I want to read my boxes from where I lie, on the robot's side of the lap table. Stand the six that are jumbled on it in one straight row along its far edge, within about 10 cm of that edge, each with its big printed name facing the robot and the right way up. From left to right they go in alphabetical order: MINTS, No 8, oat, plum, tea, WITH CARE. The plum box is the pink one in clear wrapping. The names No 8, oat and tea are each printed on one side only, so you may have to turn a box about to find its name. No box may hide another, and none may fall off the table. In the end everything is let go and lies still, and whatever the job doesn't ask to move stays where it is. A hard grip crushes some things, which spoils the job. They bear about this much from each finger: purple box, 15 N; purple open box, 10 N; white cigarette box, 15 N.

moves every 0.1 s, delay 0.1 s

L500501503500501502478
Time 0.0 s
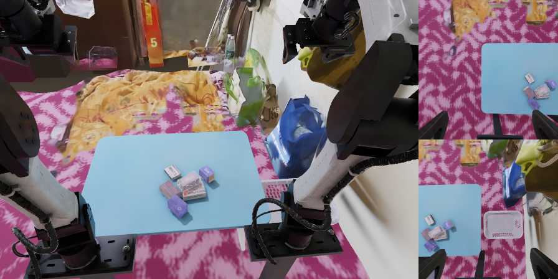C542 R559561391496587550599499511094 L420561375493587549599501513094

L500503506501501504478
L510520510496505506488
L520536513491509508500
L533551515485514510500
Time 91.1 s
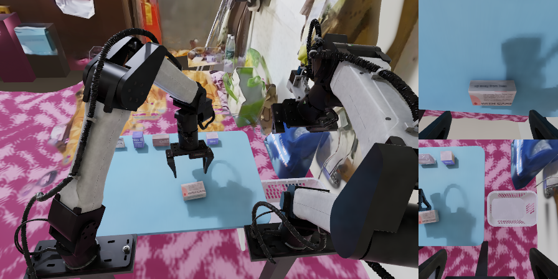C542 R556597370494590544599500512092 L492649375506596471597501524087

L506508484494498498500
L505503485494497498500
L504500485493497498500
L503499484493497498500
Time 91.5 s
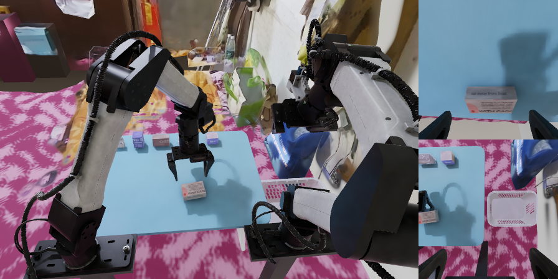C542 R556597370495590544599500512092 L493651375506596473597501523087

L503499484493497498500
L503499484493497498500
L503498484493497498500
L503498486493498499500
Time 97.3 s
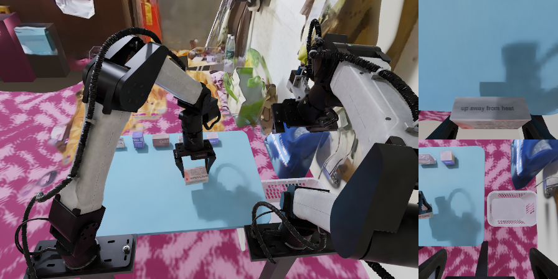C542 R556597370495590544599500512092 L498642378505599485598498519069

L546452591567517505500
L546467593569512507500
L544474593569508508500
L547462595570500504500
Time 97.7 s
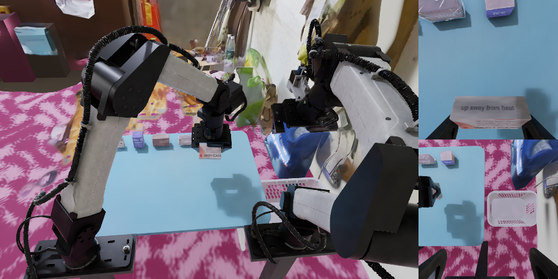C542 R556597370495590544599500512092 L510636398499592539600501500069

L551451595570495500500
L549452589566490496500
L549451584563486493500
L543468570552486491500
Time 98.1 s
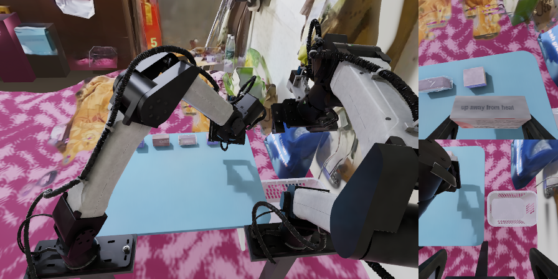C542 R556597370495590544599500512092 L522638420492560579600509503069

L536486554542487490500
L523499534528491492500
L516505521519494493500
L511496512514496493500
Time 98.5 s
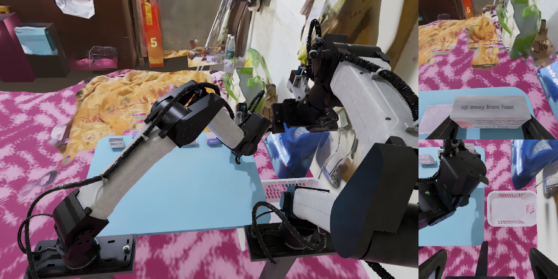C542 R556597370495590544599500512092 L528650430486541590599509511069

L512487511513497492500
L511482509512498492500
L509486506509499494500
L508488505508499495500
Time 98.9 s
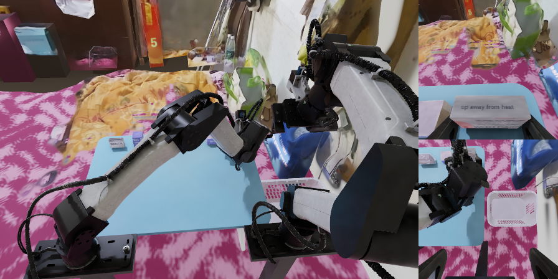C542 R556597370495590544599500512092 L528653431486539591599506512069

L507491503507499495500
L506496502505500496500
L505500500504500496500
L505499500504500497500
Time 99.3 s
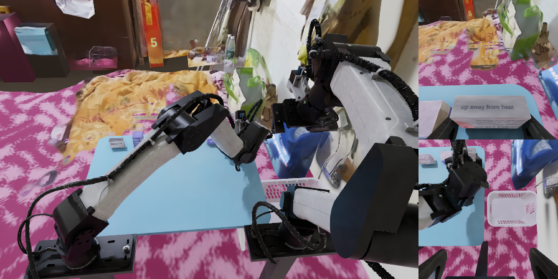C542 R556597370495590544599500512092 L528653431486538592599505513069

L505499500504500497500
L504499499503500497500
L505499499503500497500
L504499499503500497500
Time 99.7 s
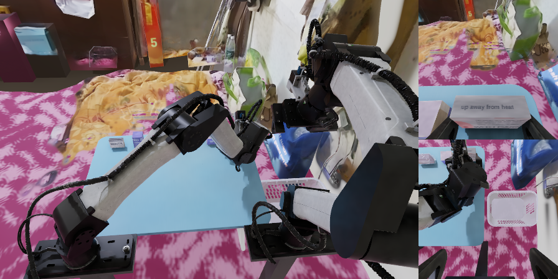C542 R556597370495590544599500512093 L528653431486538592599504513069

L504499499503500498500
L504499499503501498500
L504498499
L503498499
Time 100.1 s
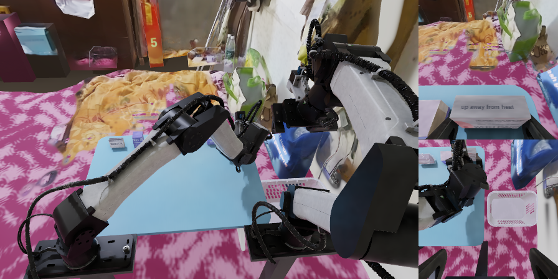C542 R556597370495590544599500512093 L529654432487536592599502513069

L502498499
L501498500
L501498501
L501498501
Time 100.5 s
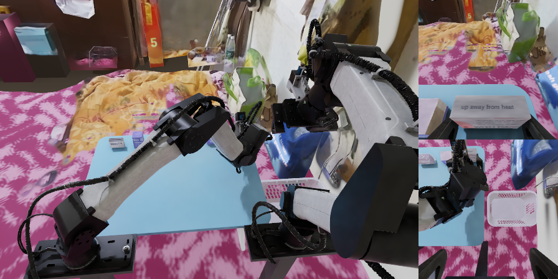C542 R556597370495590544599500512093 L529654431487535593599502513069

L501498501
L501498501
L501498501
hold
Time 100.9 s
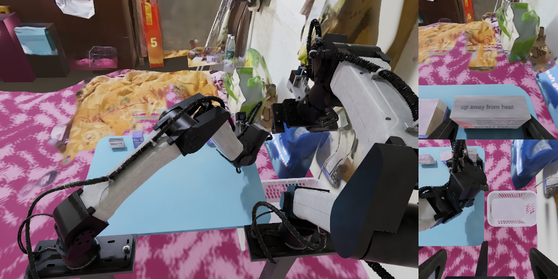C542 R556597370495590544599500512093 L529654431487535593599503512069

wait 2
L501498501500500499525
L501498501500500499525
L504480504502500497516
L507462507505499494500
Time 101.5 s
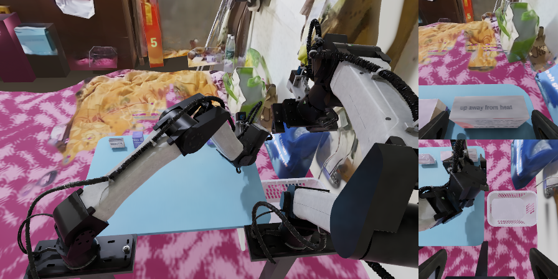C542 R556597370495590544599500512093 L530654431488535593599502512093

L509446508507499491500
L511429510508499489500
L503426507507499487500
L494432503504499486500
